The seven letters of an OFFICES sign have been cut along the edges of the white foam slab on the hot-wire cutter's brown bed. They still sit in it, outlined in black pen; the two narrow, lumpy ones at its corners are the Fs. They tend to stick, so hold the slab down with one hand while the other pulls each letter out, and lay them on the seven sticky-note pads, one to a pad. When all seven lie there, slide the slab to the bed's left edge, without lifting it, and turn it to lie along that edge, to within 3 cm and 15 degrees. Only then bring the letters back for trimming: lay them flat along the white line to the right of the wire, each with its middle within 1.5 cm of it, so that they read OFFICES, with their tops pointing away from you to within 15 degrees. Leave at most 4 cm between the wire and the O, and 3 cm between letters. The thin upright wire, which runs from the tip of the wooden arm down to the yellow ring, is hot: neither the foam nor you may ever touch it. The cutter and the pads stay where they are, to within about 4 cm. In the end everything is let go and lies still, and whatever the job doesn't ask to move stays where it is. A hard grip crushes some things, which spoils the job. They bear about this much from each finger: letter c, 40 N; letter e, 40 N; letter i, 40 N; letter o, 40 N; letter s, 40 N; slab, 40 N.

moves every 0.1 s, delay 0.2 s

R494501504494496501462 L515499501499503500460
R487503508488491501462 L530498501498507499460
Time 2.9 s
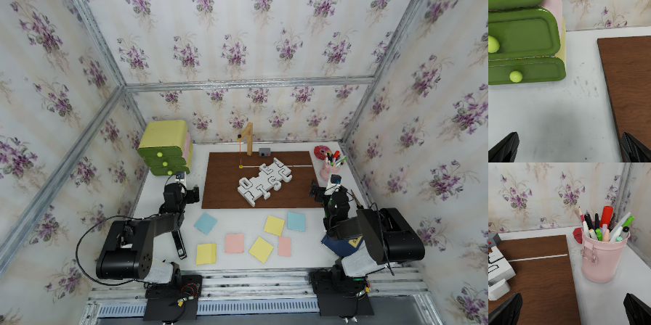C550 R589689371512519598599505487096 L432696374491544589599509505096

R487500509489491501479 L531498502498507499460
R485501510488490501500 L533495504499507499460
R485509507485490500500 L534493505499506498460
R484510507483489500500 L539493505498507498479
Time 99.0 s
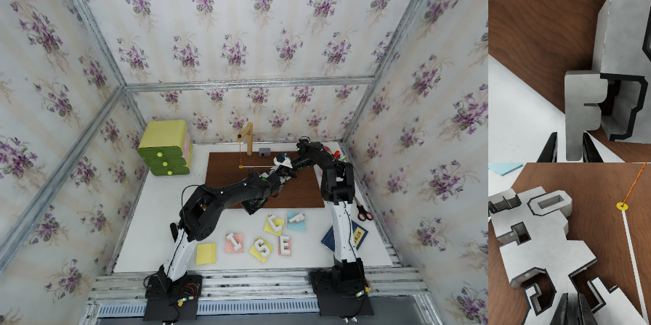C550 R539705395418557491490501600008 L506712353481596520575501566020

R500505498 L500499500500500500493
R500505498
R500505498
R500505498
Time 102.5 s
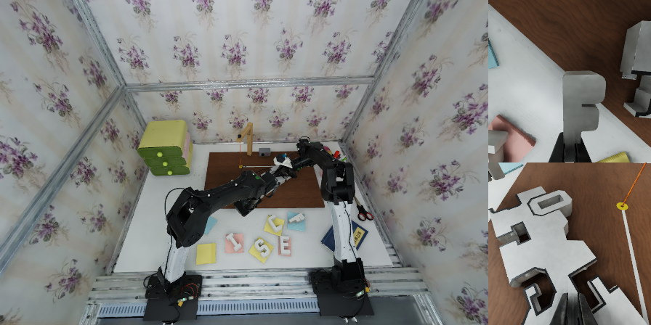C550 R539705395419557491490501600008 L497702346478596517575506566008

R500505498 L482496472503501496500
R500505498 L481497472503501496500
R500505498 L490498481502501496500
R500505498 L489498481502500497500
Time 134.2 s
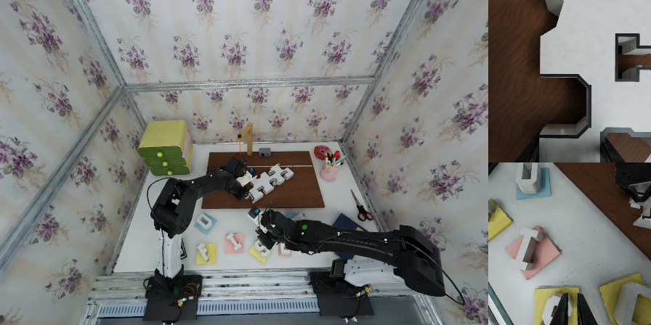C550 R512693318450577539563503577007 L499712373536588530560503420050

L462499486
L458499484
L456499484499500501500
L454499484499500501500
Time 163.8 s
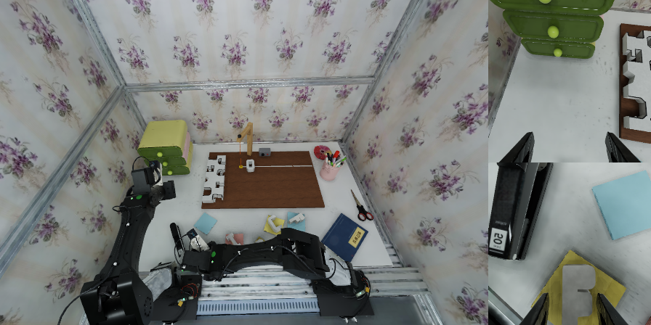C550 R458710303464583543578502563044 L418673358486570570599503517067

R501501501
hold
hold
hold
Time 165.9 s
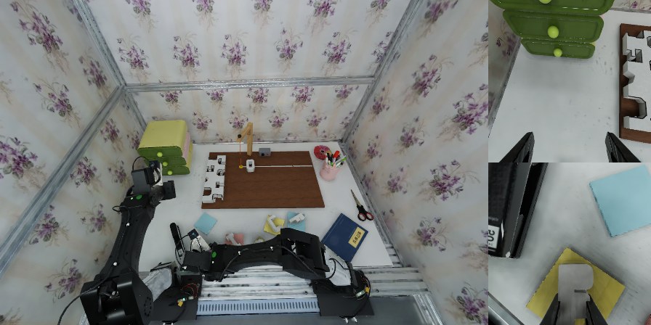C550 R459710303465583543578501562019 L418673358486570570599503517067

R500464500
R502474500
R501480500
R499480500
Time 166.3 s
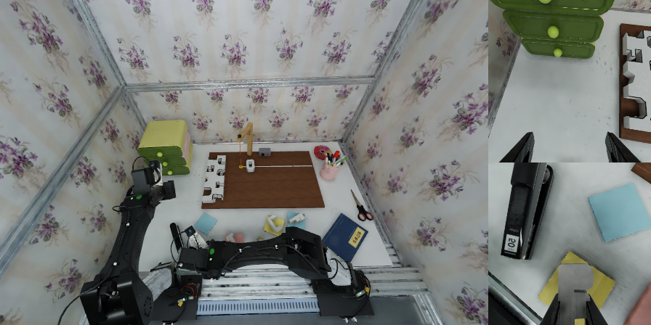C550 R458704303465583543578501562019 L418673358486570570599503517067

R498479500
R497480500500500503500
R497483500500500503500
R498491500
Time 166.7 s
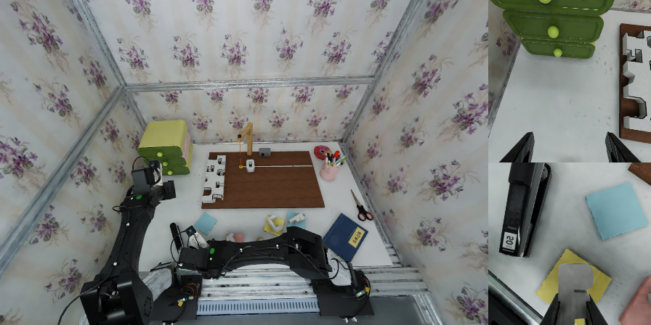C550 R459702303466584543578500562019 L418673358486570570599503517067

hold
R501504500
R501504500
R500504500
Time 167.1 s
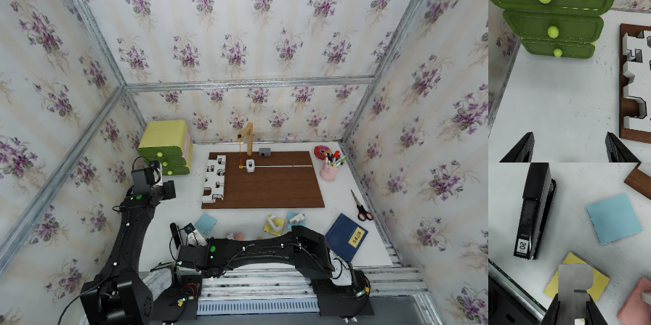C550 R458698303464582543578502562019 L418673358486570570599503517067

R500504500
R500504500
R500504500
R500504500
R500503500
R500503500
R508503513500502500500
R516503526500504500500
R516503526500504500500
R518496530500505501500
R516489530500504503500
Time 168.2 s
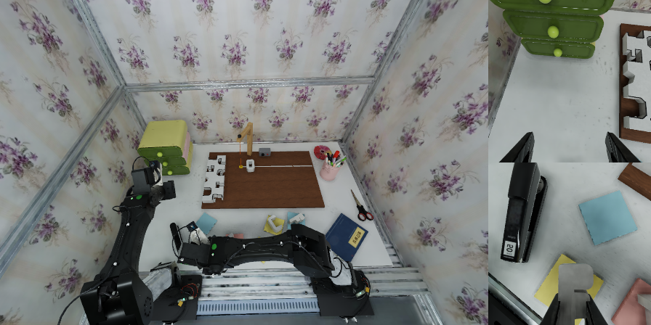C550 R461700307467583544581501559019 L418673358486570570599503517067

R518488530500503503500
R521490535500504503500
R522492536500504502500
R521494535500504502500
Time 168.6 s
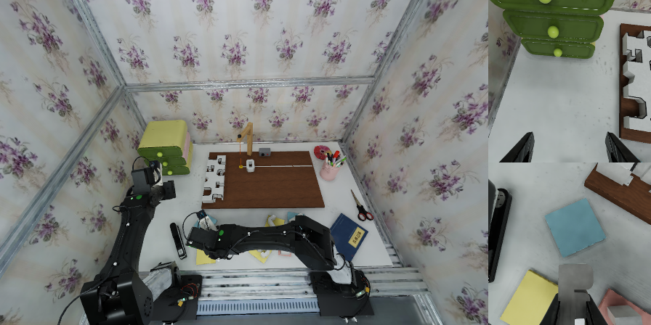C550 R467700318470583547585500553019 L418673358486570570599503517067

R513493523
R514493523500501502500
R515492525500501502500
R520492532500503502500
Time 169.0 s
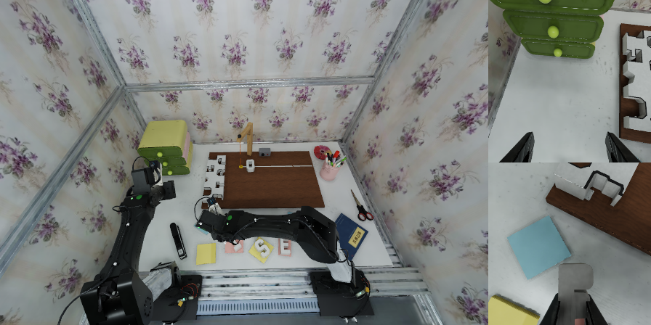C550 R473700330474583549589500546019 L418673358486570570599503517067

R516492526501502502500
R515493526501502502500
R516494525500502502500
R519493531500503502500
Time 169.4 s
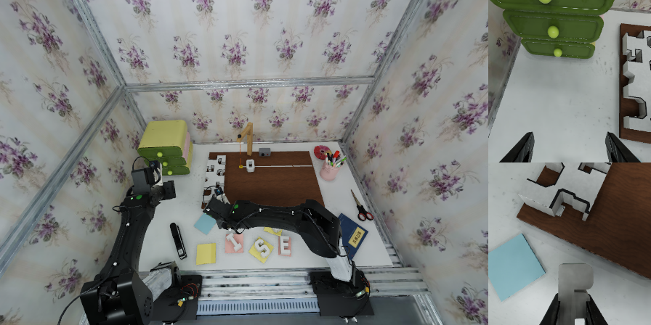C550 R479700340477583550591500541019 L418673358486570570599503517067

R515493525
R516494526501502502500
R515494526501501502500
R518494531500502502500
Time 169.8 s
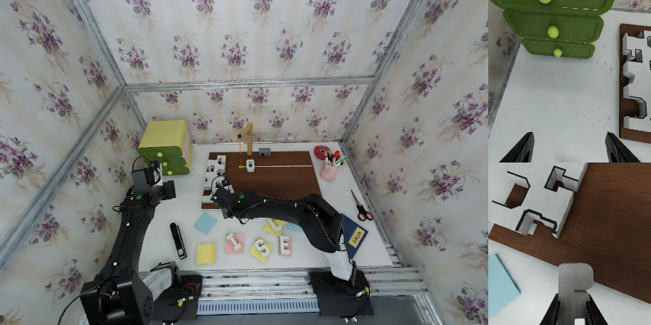C550 R485700350480583552594501535019 L418673358486570570599503517067

R514494525
R514494527500502501500
R512494528501502502500
R515495534501503501500
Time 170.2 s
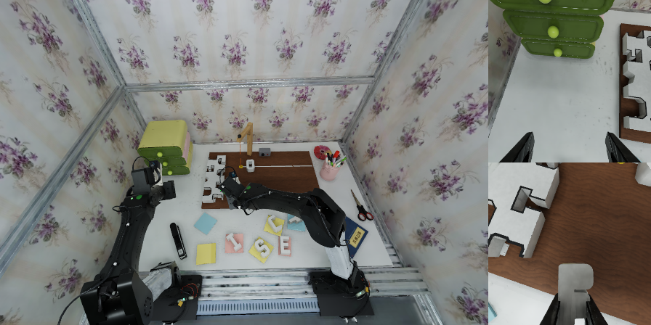C550 R491700359483583553595501530019 L418673358486570570599503517067

R513500527
R514503529499502500500
R514507528498502499500
R516508533498502499500
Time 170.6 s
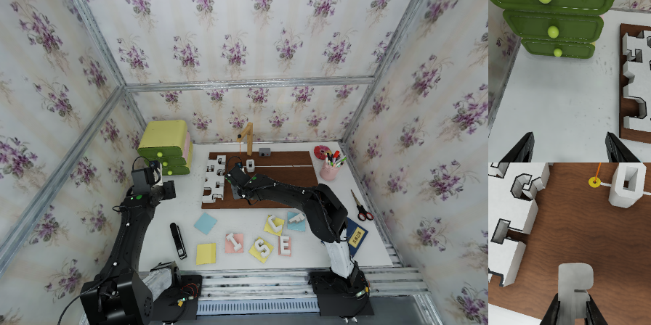C550 R496696369484582555597502524019 L418673358486570570599503517067

R514509525
R516508525498502499500
R515508526498502499500
R517507533498503499500
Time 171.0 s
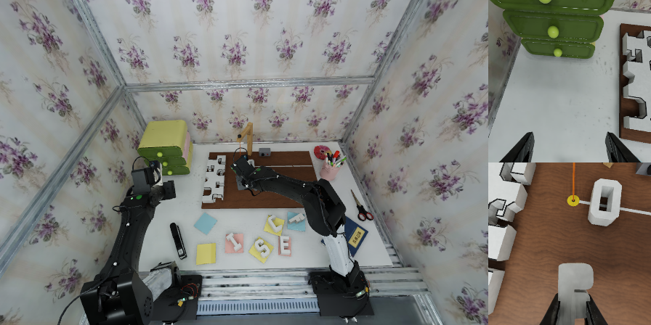C550 R501696380487581557598503518019 L418673358486570570599503517067

R514508526498502499500
R517509526497502499500
R516510526497502498500
R517509532497502499500
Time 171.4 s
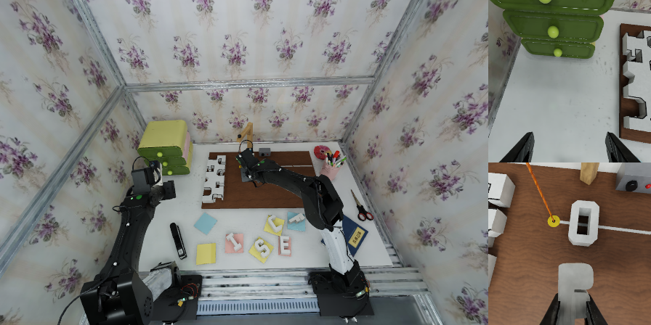C550 R507696390490581558599503512019 L418673358486570570599503517067

R515509524497502499500
R518511524496502498500
R517512525496502498500
R518512531497503499500
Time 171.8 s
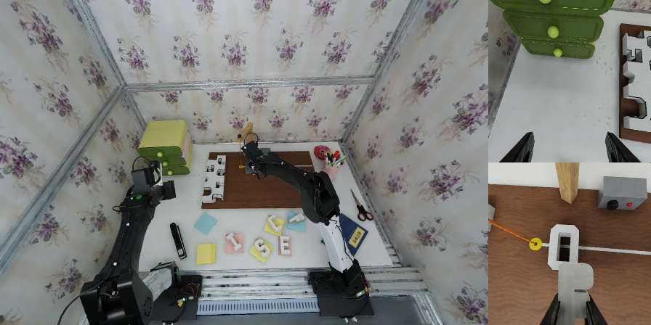C550 R512696400493581558600503507019 L418673358486570570599503517067

R521518529496503499500
R519523523496503498500
R513525517496502498500
R506523510496500499500
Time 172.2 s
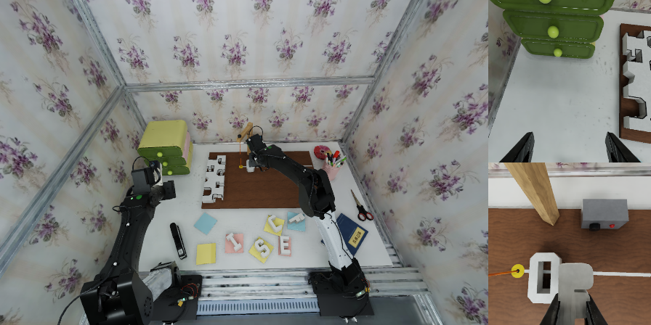C550 R518696411497581559600504501019 L418673358486570570599503517067

R502523505497499499500
R501521502497498499500
R500521501
R499523501
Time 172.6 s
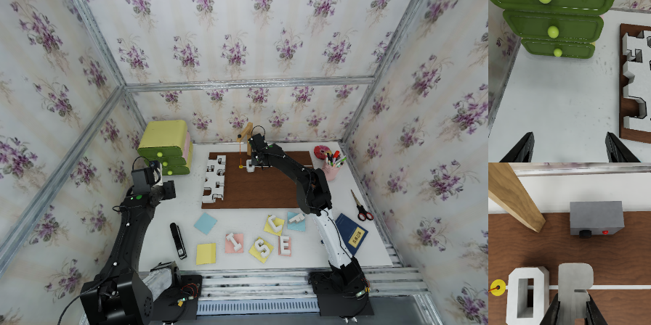C550 R520701414499582558600503498019 L418673358486570570599503517067

R499525501
R500526500
R500527500
R500525500
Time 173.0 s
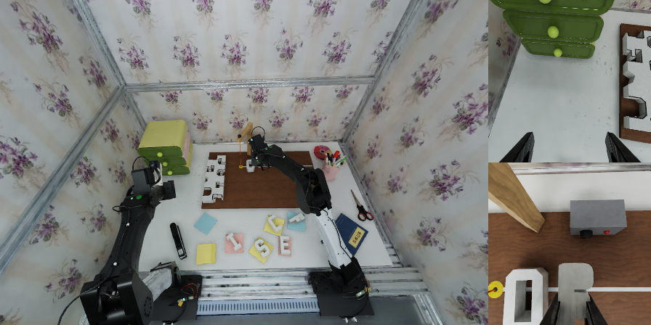C550 R520702415499582558600502498019 L418673358486570570599503517067

R500521500
R500519500
R500517500
R500516500
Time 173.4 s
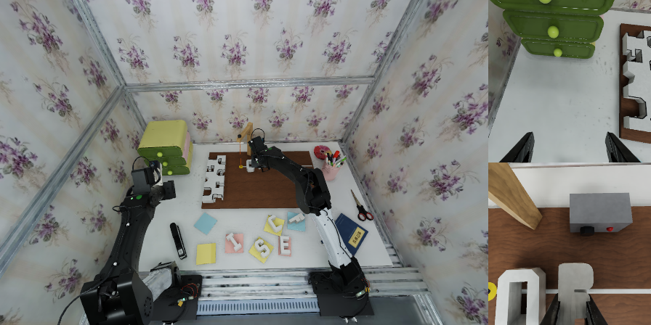C550 R520705415499582557600502498019 L418673358486570570599503517067

R500516500
R500515499
R500511499
R499505499
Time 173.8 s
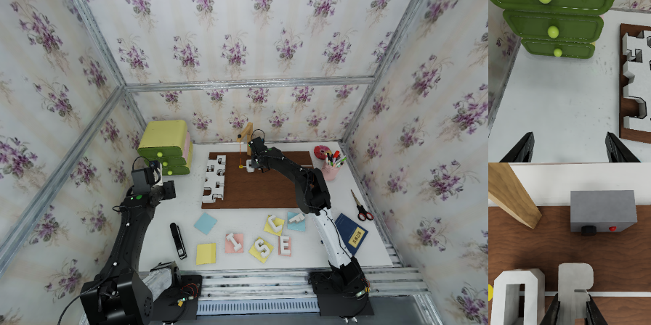C550 R520707415499582557600502499019 L418673358486570570599503517067

hold
R499498501
hold
hold
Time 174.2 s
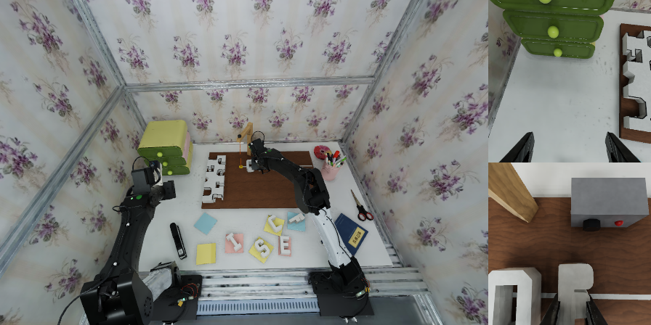C550 R520710415498583556600502500019 L418673358486570570599503517067

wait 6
R500498500501501500517
R500498500501501500517
R500498500501501500511
hold
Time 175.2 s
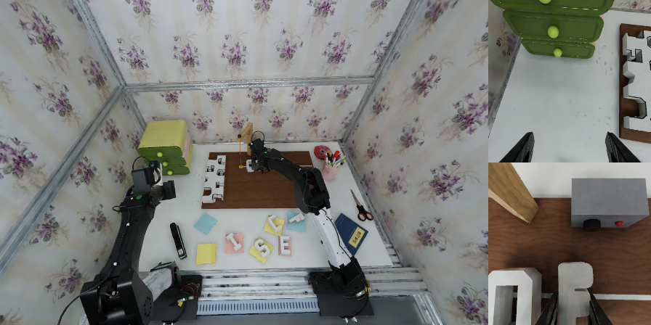C550 R520710415498583556600502500030 L418673358486570570599503517067

hold
hold
R501487500
R501474500
R500460495
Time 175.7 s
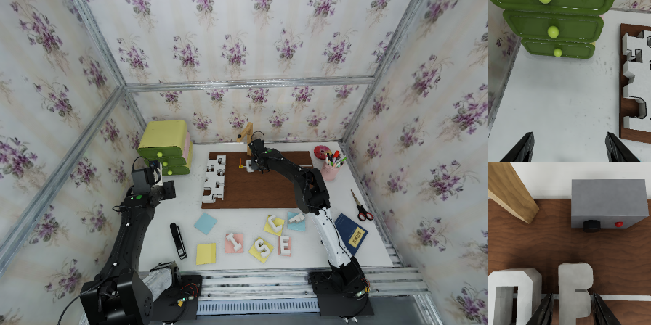C550 R520709415498583556600502500035 L418673358486570570599503517067

R499448490
R500448478
R500445469
R504455461501505501500
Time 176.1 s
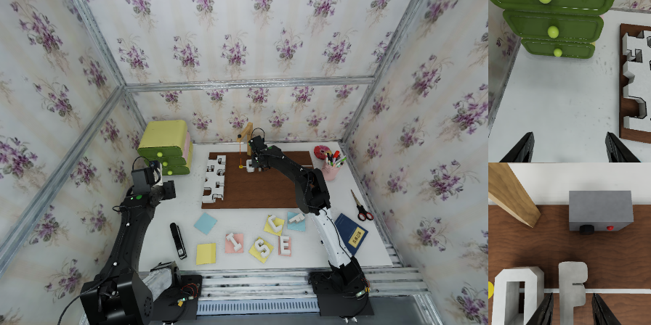C550 R521704414500583555600501499035 L418673358486570570599503517067

R509471456501511501500
R515487454501516501500
R519494457501519501500
R516491467503517502500
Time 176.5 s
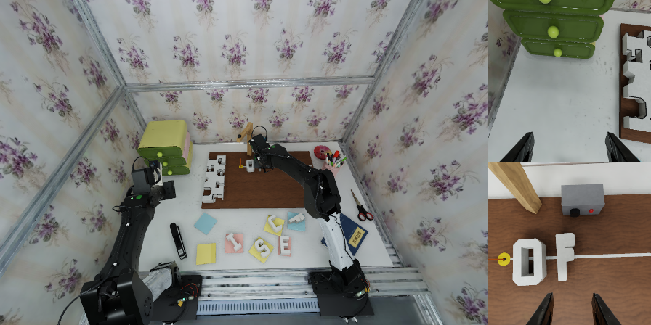C550 R523695402503584554600501494035 L418673358486570570599503517067

R515485470505518503500
R516484468506519503500
R515485468506518502500
R515487466505518501500
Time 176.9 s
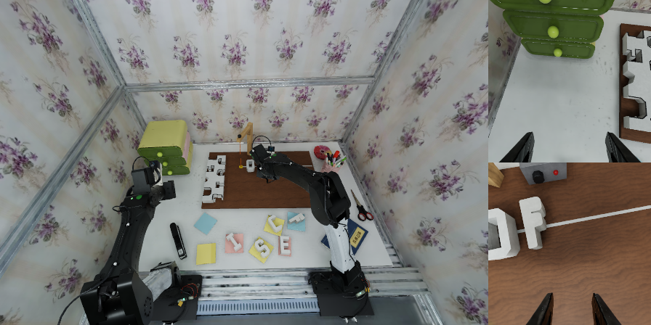C550 R529697390513585551597499477035 L418673358486570570599503517067

R517488464505519501500
R518490465504518501500
R521491461503519500500
R522491460502520500500
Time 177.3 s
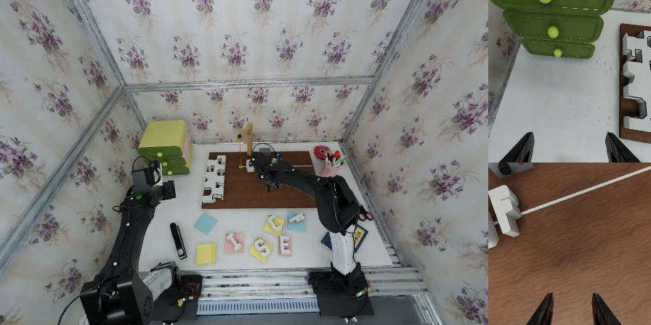C550 R533697380520584551592501461035 L418673358486570570599503517067

R521492461502518499500
R521493459501519499500
R523494457501520499500
R522494459501518499500
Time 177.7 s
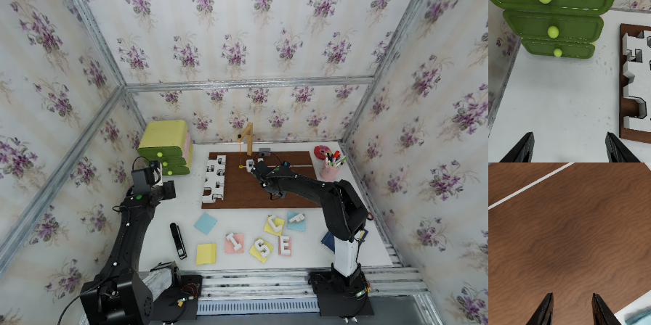C550 R538698369528584547584502446035 L418673358486570570599503517067

R524495457501519498500
R525494455501519498500
R524494459501518498500
R523494460500517497500
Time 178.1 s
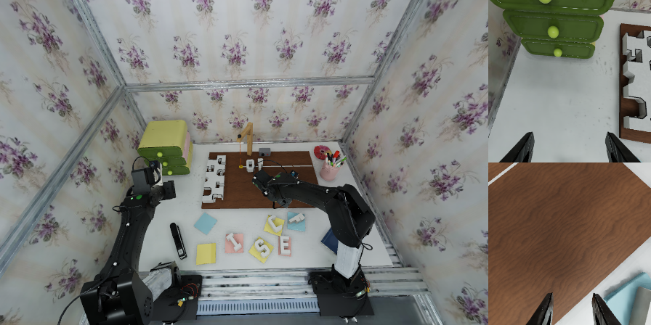C550 R543699358535584542573504432035 L418673358486570570599503517067

R521494465500516497500
R520494467500514497500
R519494471499511497500
R517493475499509497500
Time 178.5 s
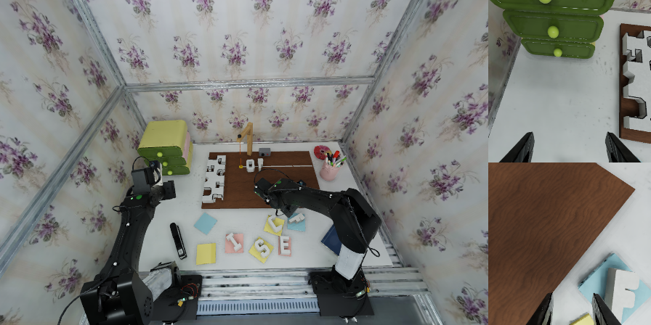C550 R548700349541584537561505421035 L418673358486570570599503517067

R515493478499507497500
R513494479498506497500
R512494479497505497500
R512494480497504497500
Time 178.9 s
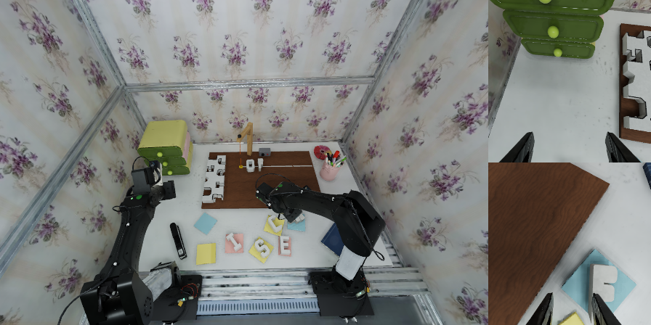C550 R551700344544583534554506416036 L418673358486570570599503517067

R512494480497504497500
R512495480497504497500
R510494482496503497500
R509494485496502497500
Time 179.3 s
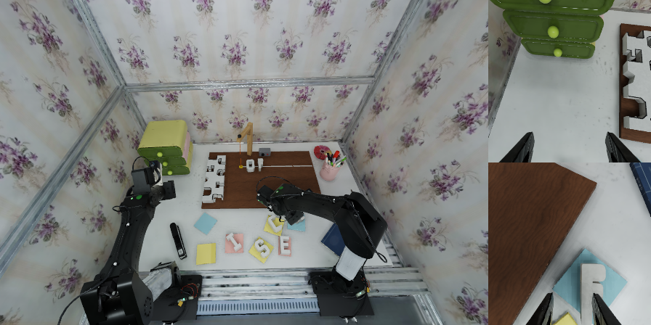C550 R552701342545583533550507413036 L418673358486570570599503517067

R508493487496501497500
R507493488496500497500
R507494488496500497500
R507494488496500497500
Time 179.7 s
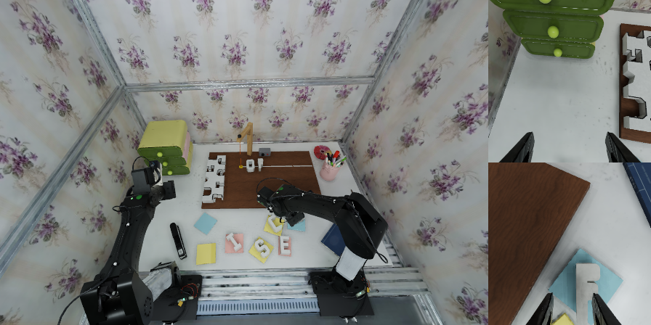C550 R553701341546583532548507412036 L418673358486570570599503517067

R506494489496500497500
R506496492497500498500
R504498495497500498500
R502500497
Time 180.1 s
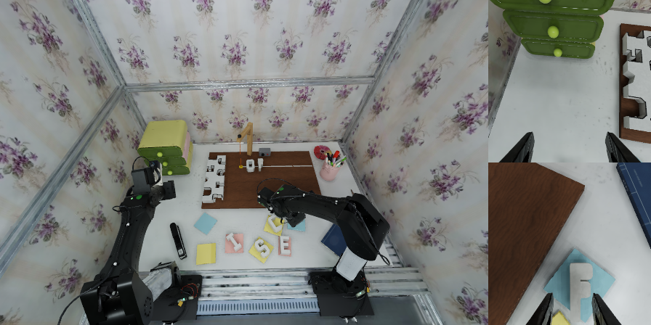C550 R554699339547583530548505412036 L418673358486570570599503517067

hold
hold
hold
hold
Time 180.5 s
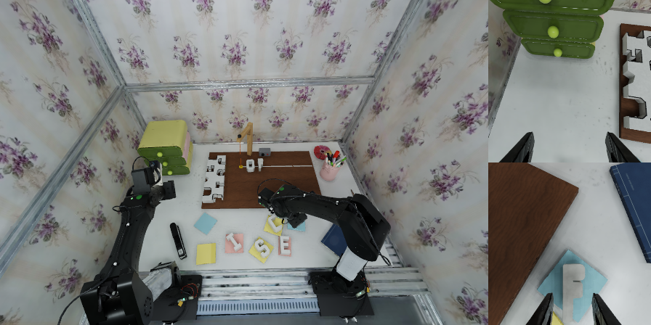C550 R555699337549583529548502412036 L418673358486570570599503517067

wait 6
R499507501501500500507
R500513500501500500507
R500519500501500500504
R501522500
R499516502
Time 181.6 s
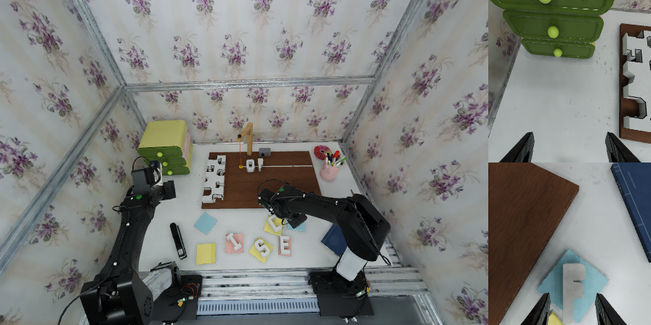C550 R555700337548583529548503412042 L418673358486570570599503517067

R498514503
R498513503
R500514501
R500511501
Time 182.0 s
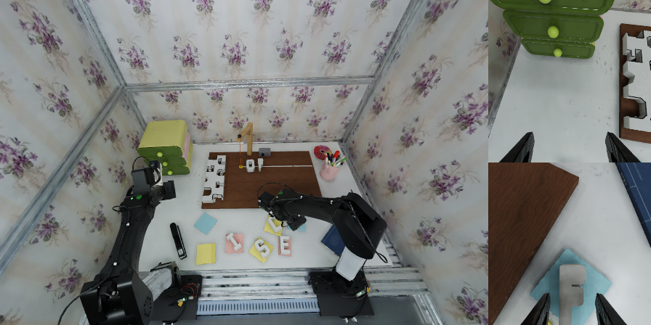C550 R555705337548583529548503412042 L418673358486570570599503517067

R500510501
R500510501
R501512500
R500511500
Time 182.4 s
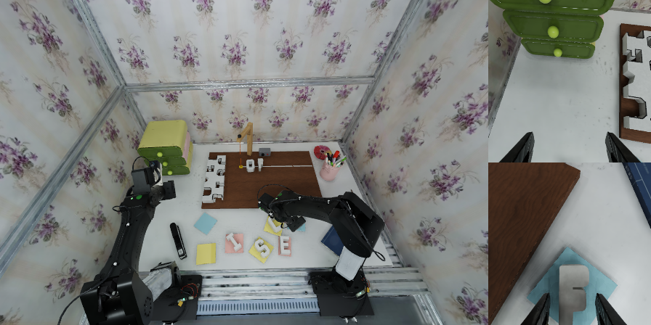C550 R555708337548583529548503412042 L418673358486570570599503517067

R500508501
R500506501
R501504501
R501504500
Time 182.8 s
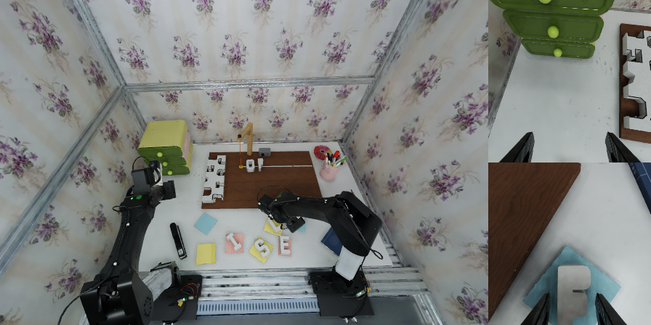C550 R555710337548583529548503412042 L418673358486570570599503517067

R501504500
R502504500
R502503500
hold
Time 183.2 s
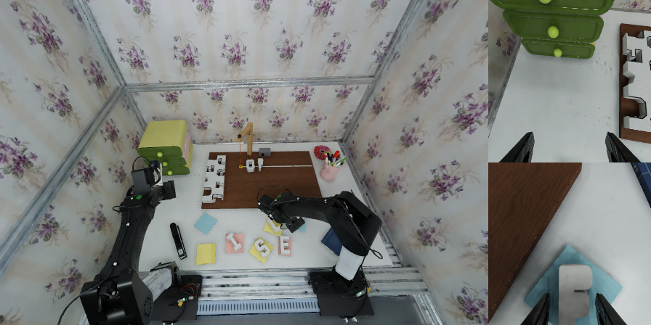C550 R555710337548583529548503412042 L418673358486570570599503517067

hold
hold
R501500500500500500494
R501499500500500500494
R501499500500500500488
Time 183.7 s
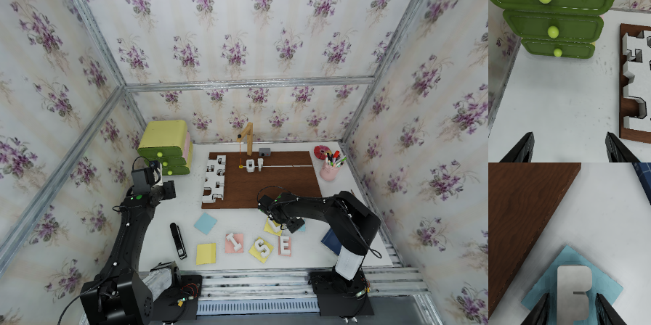C550 R555711337548583529548503412041 L418673358486570570599503517067

R500499500500500500488
R500499500500500500488
R500499500500500500489
R500499500500500500493
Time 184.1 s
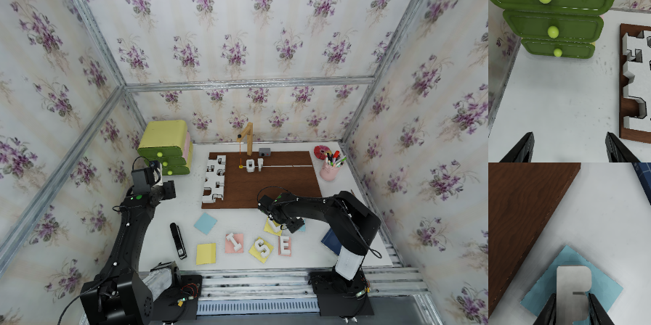C550 R555711337548583529548503412026 L418673358486570570599503517067

hold
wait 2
R500486500
R500474500
R500462501
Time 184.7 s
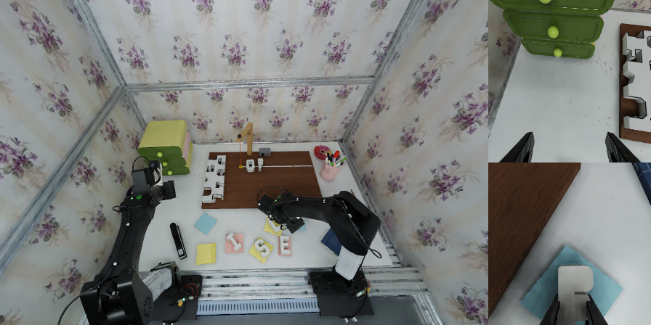C550 R555711337548583529548503412020 L418673358486570570599503517067

R499453502
R501464500
R503479497
R504491496
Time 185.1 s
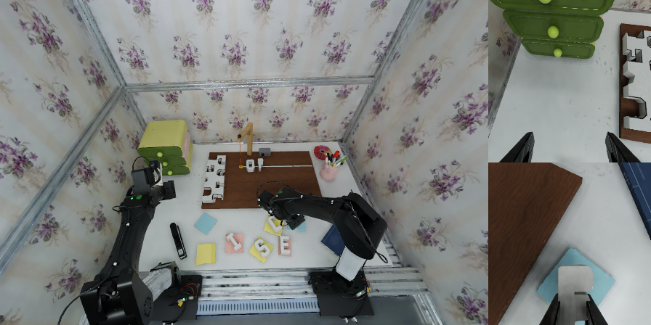C550 R554702338547583530548505412020 L418673358486570570599503517067

R502494497
R501494499
R500495500
R500495501
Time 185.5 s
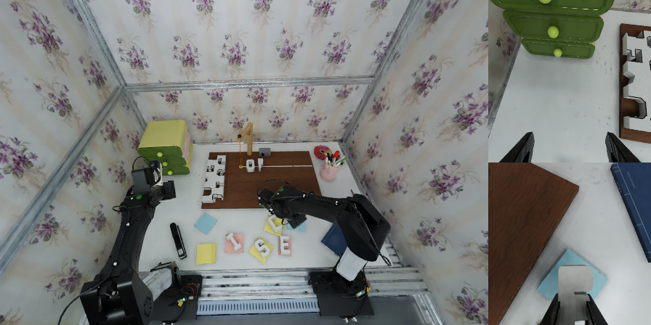C550 R555699337549583529548503412020 L418673358486570570599503517067

R499495501
R499496502
R499497501
hold
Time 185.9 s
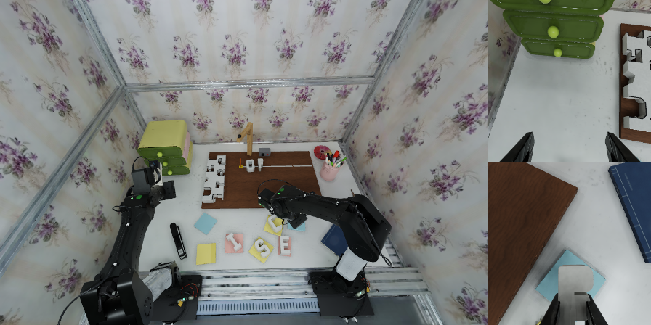C550 R555699337549583529548502412020 L418673358486570570599503517067

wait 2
R496500516500495500500
R492500530500489500500
R492500531500489500500
R491504537500486498500
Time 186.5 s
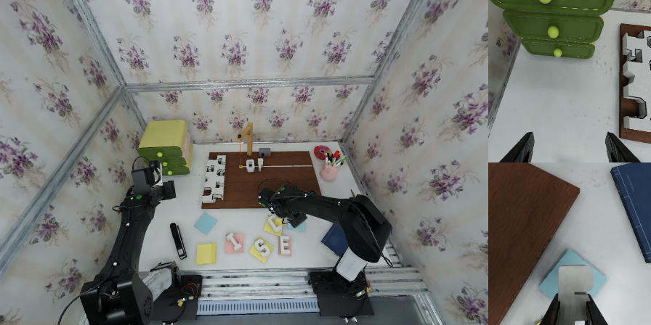C550 R554697338547583530550503413020 L418673358486570570599503517067

R490507541499484497500
R488508547500482498500
R487507551501481498500
R486506552501480498500
